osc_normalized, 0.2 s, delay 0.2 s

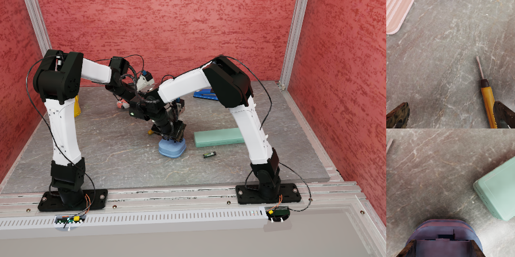R 251 -9 55, 46 -25 -85, -48 -88 0, 55. L 414 105 93, 40 -55 -73, -80 -59 1, 88. Camera -600 -36 732, 79 -4 -61, -5 -100 0

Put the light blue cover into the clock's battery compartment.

[-0.004, -0.004, 0.001, 0.000, 0.000, 0.000, -0.10, 0.000, 0.000, 0.000, 0.000, 0.000, 0.000, -0.90]
